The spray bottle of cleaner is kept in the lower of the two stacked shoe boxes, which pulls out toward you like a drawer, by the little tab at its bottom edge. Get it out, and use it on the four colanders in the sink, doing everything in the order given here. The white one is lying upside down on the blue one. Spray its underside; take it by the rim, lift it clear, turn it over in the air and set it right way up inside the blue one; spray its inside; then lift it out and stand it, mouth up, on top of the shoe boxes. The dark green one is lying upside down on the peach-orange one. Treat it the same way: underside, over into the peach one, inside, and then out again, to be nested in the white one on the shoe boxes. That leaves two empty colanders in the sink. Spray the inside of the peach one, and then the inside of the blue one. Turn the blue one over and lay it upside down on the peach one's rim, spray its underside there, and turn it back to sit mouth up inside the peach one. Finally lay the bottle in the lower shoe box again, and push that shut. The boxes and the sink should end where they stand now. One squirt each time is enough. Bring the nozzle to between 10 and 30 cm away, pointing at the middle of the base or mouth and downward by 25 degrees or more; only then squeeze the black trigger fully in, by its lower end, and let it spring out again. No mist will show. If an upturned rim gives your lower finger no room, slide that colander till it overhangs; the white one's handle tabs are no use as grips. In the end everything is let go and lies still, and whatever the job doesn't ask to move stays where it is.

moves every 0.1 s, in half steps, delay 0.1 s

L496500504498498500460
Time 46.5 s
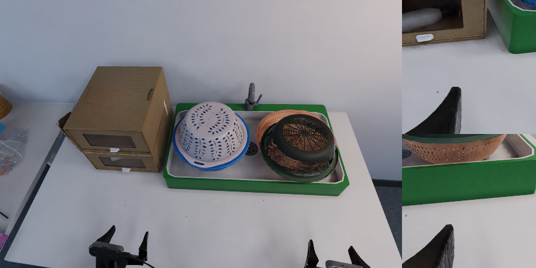C552 R577687293515531594599501484100 L430691305512533594598509484100

L493500511496496500460
L488498525492492503469
L483494538490490503488
L485488554490490501500
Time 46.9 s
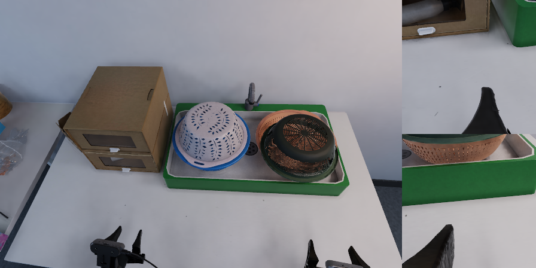C552 R577687293515531594599501484100 L428694307509540591599510486056

L488482563492492501500
L483484574492490501500
L475488581492488501500
L472498587494488501500
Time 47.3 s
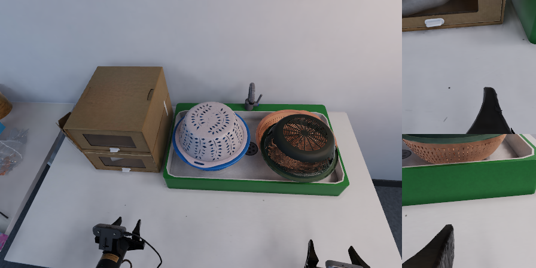C552 R577687293515531594599501484100 L426695316504548588599510490056

L470502591494490499500
L478500570498494498500
L480504570498498496500
L479514574495500494500
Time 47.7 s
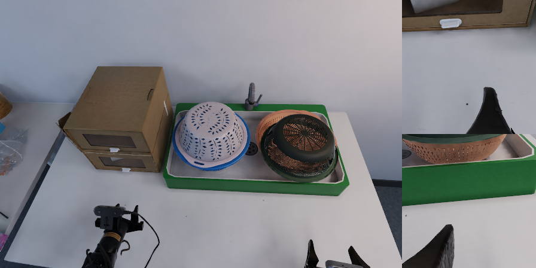C552 R577687293515531594599501484100 L421697327499553585599511494056

L481516574495500492500
L477516574497502492500
L469520575497502494500
L463524580497500492500
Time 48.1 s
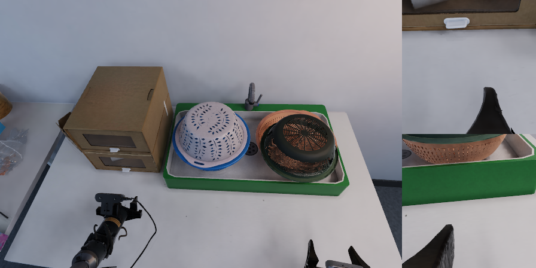C552 R577687293515531594599501484100 L417702338501558581599508494056

L475514558
L471516557499502494500
L465522559
L464526566499502494500
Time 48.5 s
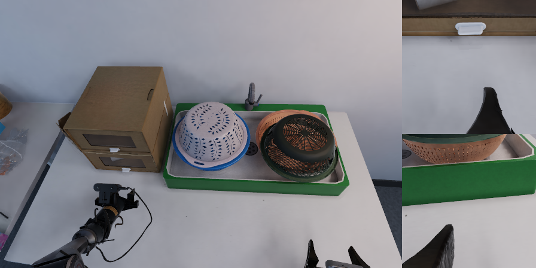C552 R577687293515531594599501484100 L412707347503561579600506492056

L471518555
L474514547501500494500
L477512538
L479510536502500496500
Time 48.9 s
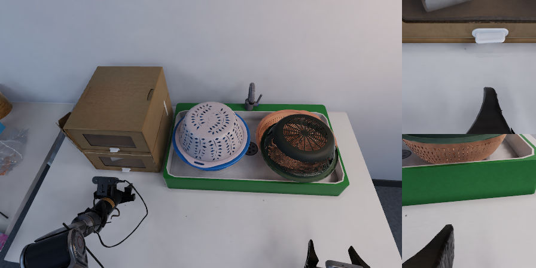C552 R577687293515531594599501484100 L407711354504562578600503492056

L483508532
L484506528502502496500
L488504523
L488502523
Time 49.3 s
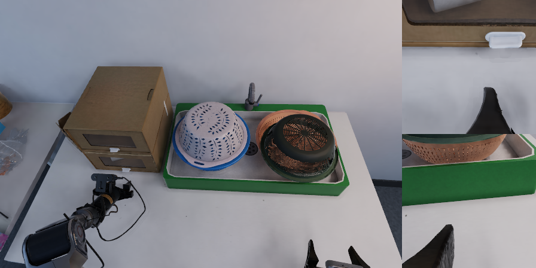C552 R577687293515531594599501484100 L405713357506563578600502491056

L490502521
L488502521
L490500521
L493498517
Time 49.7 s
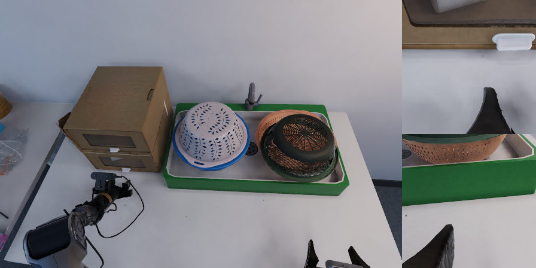C552 R577687293515531594599501484100 L403715359506563578600502490056

L495496512
L497494510
L497494510
L497494510
L497494510
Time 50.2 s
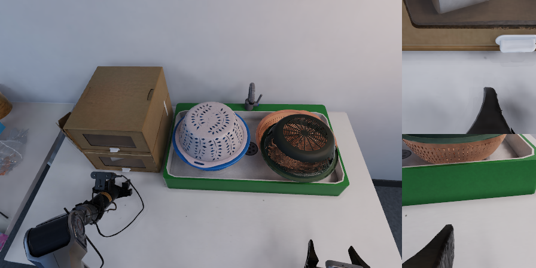C552 R577687293515531594599501484100 L403715359506563578600502490056

L499496508
L498496504
hold
hold
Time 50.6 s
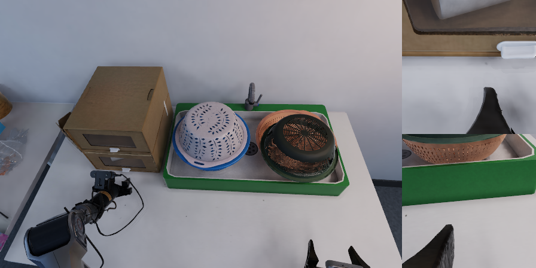C552 R577687293515531594599501484100 L403714360506562579600501491056

hold
hold
L503506514
L505514530
L508522545
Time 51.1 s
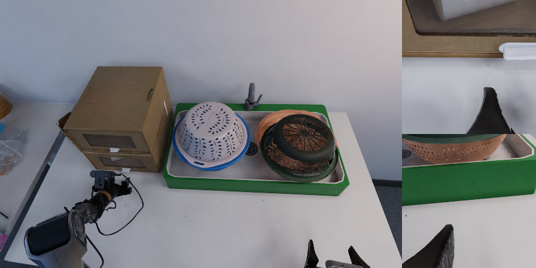C552 R577687293515531594599501484100 L403715362506561579600501491056

L511526555
L510520547
L505516538
L502512518
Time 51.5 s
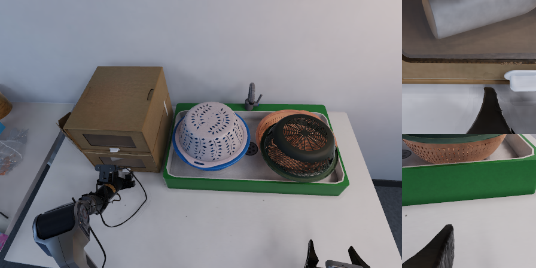C552 R577687293515531594599501484100 L404718371507560580600500491056

L501510506
L502508498
L502506498
L502506498496498500460
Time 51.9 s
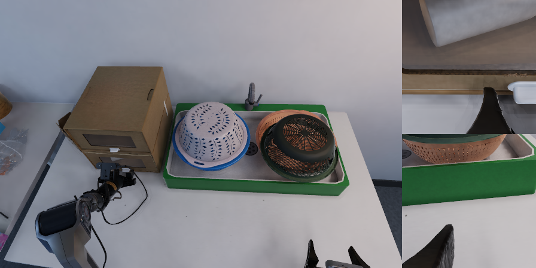C552 R577687293515531594599501484100 L404718372507560579600500491056

L500506498496500500460
L500504498498500500460
L500502498498500500470
L500502498498500500470
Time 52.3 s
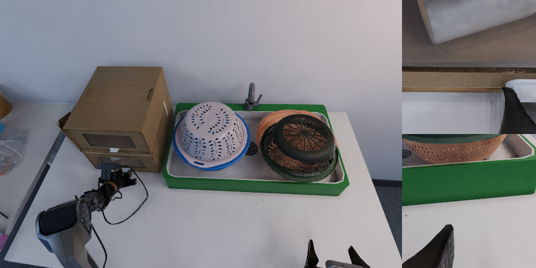C552 R577687293515531594599501484100 L404719371507561579600500491031

L500502498500500500470
L499502484
L497502472
L495504442
L495504418
L496504434
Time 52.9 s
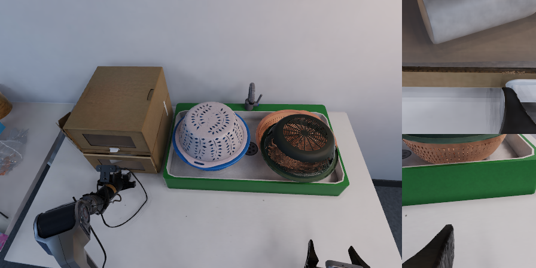C552 R577687293515531594599501484100 L404719365507561579600500491031

L496504430
L495504422498500500490
L496504434
L496504428
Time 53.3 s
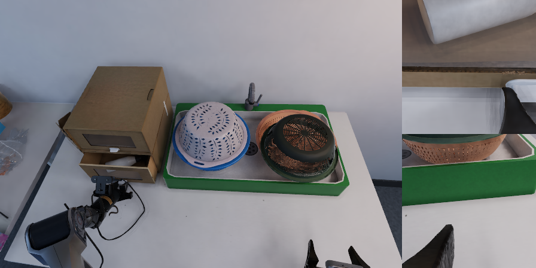C552 R577687293515531594599501484100 L403719355507561579600500491031

L495504420
L496504432
L496504428
L495504420
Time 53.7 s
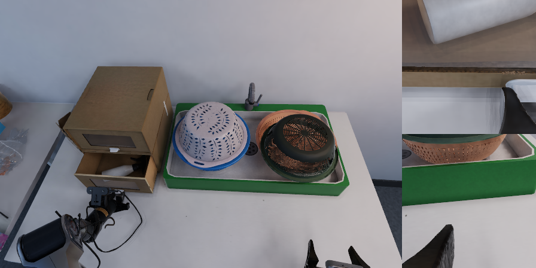C552 R577687293515531594599501484100 L402719346507561579600500491031

L496504432
L498504432
L498504434
L498504434
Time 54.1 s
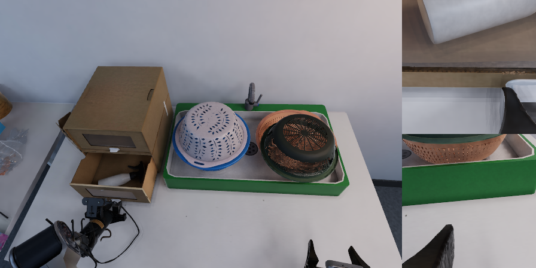C552 R577687293515531594599501484100 L401719335507561579600500491031

L500502454
L500502460
L501504462
L503502462
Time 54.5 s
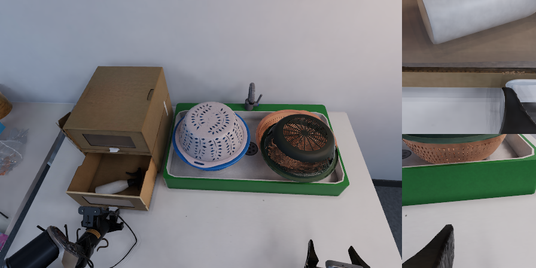C552 R577687293515531594599501484100 L400719329507561579600501491031

L503502466
L503502470
L504502474
L504502476
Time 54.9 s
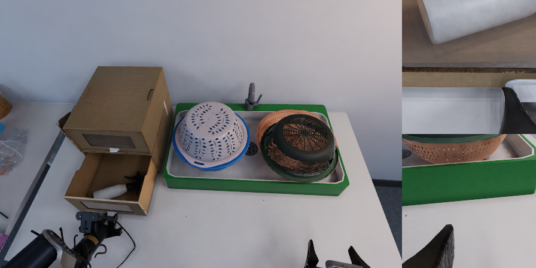C552 R577687293515531594599501484100 L400719325507561579600501491031

L504502476498498500490
L504502478
L504502482
L505502488
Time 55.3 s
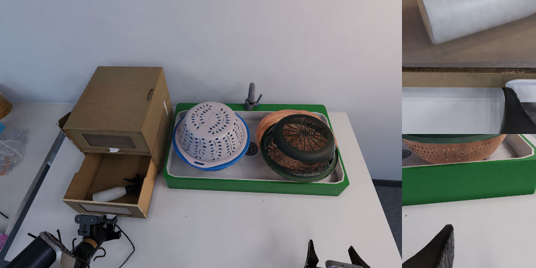C552 R577687293515531594599501484100 L399719323507561579600501491031

L505502490
L505502490
L505502490
L503502494
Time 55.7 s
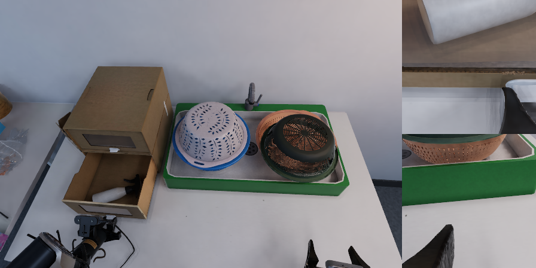C552 R577687293515531594599501484100 L400719322507561579600501491031

L502502496
hold
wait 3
L500500500500500500540
L500500500500500500540
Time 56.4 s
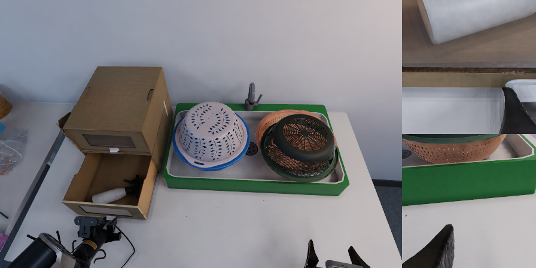C552 R577687293515531594599501484100 L400719322506561579600501491036

L500500500500500500534
L500496504502500500514
L501496506
L500496504
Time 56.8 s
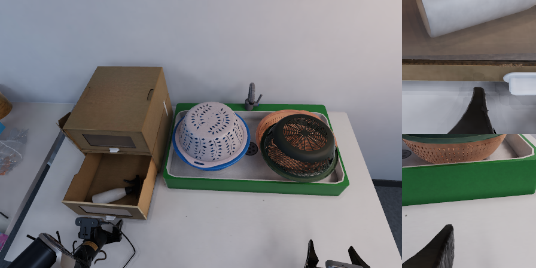C552 R577687293515531594599501484100 L400720321506562578600501492070

L500496504
L500496504
L500486496
L499478486
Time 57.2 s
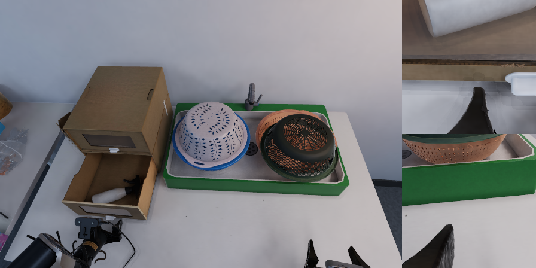C552 R577687293515531594599501484100 L400719321505562578600501492070

L500462476500500502500
L505452465497500506500
L507462471492498521528
L512478479487496531528
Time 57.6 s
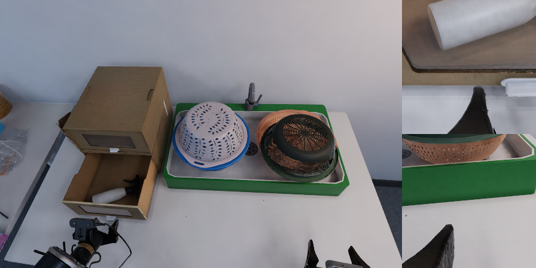C552 R577687293515531594599501484100 L399711318502561579599507492082

L509490489484494542516
L504492496484492544500
L490488495488490543500
L481482494490490543500
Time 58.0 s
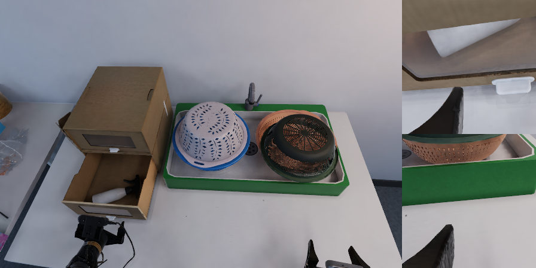C552 R577687293515531594599501484100 L401708317486565575595530492097

L489472489484498542500
L501466484477504538500
L497450484475506534500
L489436487477506532500
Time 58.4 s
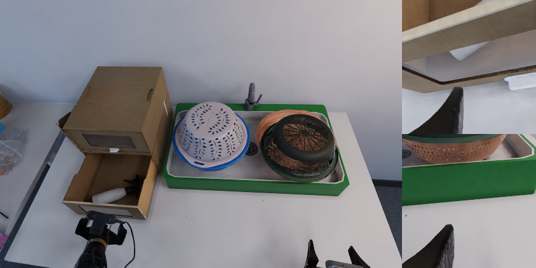C552 R577687293515531594599501484100 L401703316472567569585551486097

L493426495474514524500
L506422501469524517500
L512420517467534511500
L511420529466538507500
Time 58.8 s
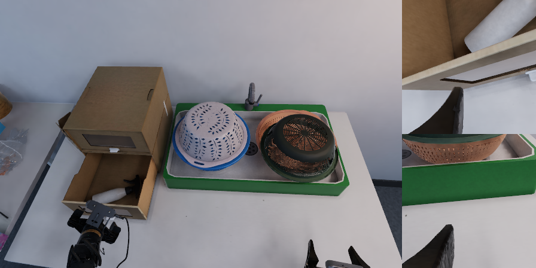C552 R577687293515531594599501484100 L400690316470572562576558470097

L504428542468540505500
L498440546468540501500
L491454555468542499500
L487462559470544497500
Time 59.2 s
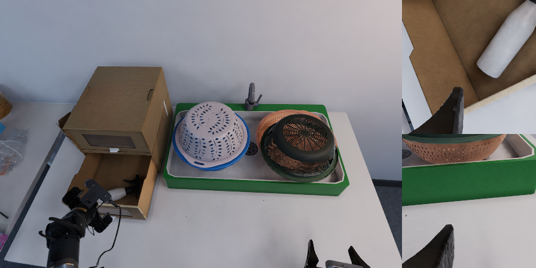C552 R577687293515531594599501484100 L399678325481581555565553445097

L484474566473546494500
L480484568475546492500
L476496572477546490500
L474506573477548490500
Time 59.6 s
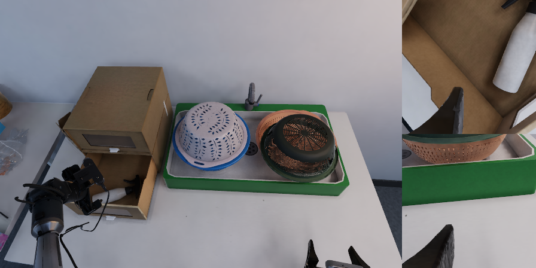C552 R577687293515531594599501484100 L395675337496589546550542424097

L476528566479544490500
L477546560483542489500
L485542539487530491500
L492554519485518493500
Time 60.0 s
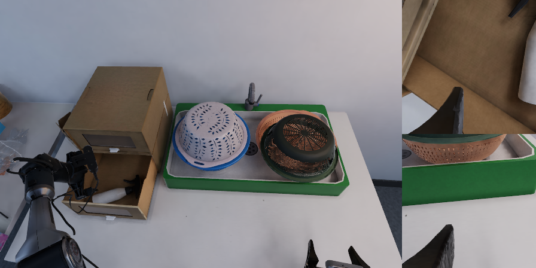C552 R577687293515531594599501484100 L390681348509592537533532411097

L498566504484506497500
L502558498486502497500
L502566498474500500500
L500566502468500503500
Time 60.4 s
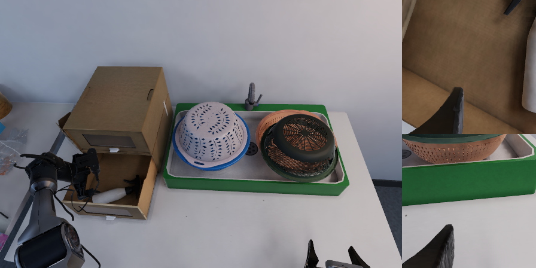C552 R577687293515531594599501484100 L390690348512595529531524408097

L500558502470500503500
L500548498474500502500
L501540494478500502500
L501534492480500502500
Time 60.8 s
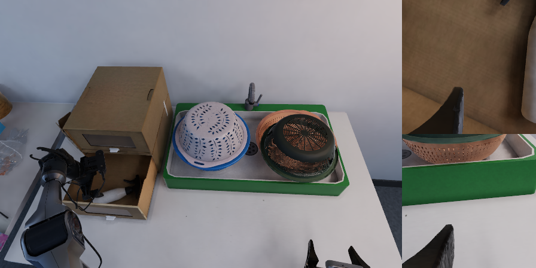C552 R577687293515531594599501484100 L389699350510598516531512406097

L501530492482500502500
L501524492486500501500
L501518494488500499500
L501516492490500499500
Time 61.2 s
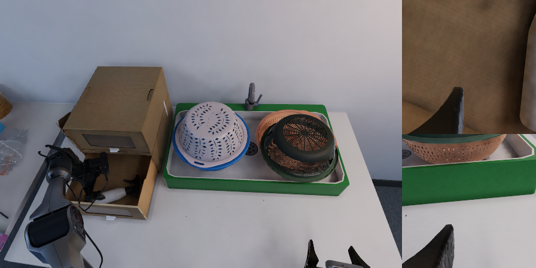C552 R577687293515531594599501484100 L389703349509599510531506405097

L501516490488500501500
L503516488488500501500
L503514488490500501500
L503508490492500499500
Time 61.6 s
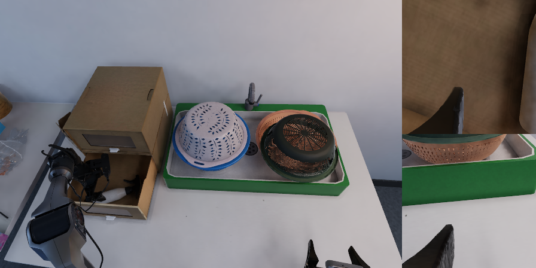C552 R577687293515531594599501484100 L389706349509599507531504405097

L503506490492500499500
L503506490494500499500
L503504492494500499500
L503502492
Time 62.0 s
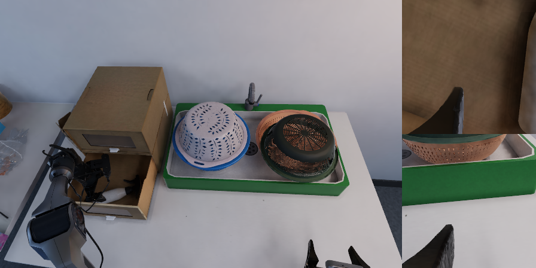C552 R577687293515531594599501484100 L389706348509599506531503405097

L503502492
L501502494
hold
hold
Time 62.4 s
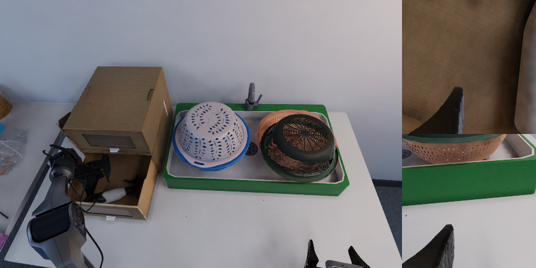C552 R577687293515531594599501484100 L390706347510599504531501405097

hold
hold
hold
L502512498496496500500
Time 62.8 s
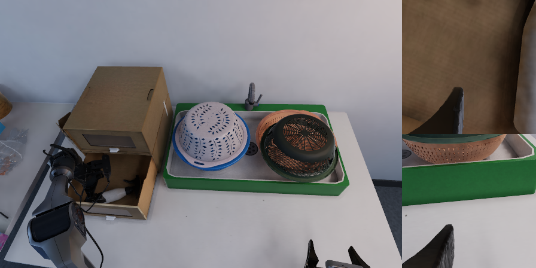C552 R577687293515531594599501484100 L390706347510599503531500405097

L502524496492492501500
L503542494488486501500
L503554494484482501500
L503550494486486501500
